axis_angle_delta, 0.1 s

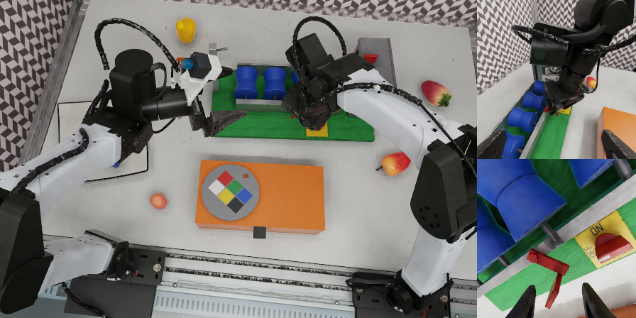R 371 -62 76, 21 11 -97, -54 -82 -21, 45. L 321 86 230, 37 -91 -18, -93 -38 1, 88. Camera -11 50 799, 33 2 -94, 10 -99 1

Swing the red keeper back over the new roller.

right position: 0.2 -0.4 -0.1; rotation: -0.13 -0.37 0.92 4.1; gripper: 4.4
left position: 0.0 0.0 0.0; rotation: -0.19 -0.35 -0.92 0.1; gripper: 8.8
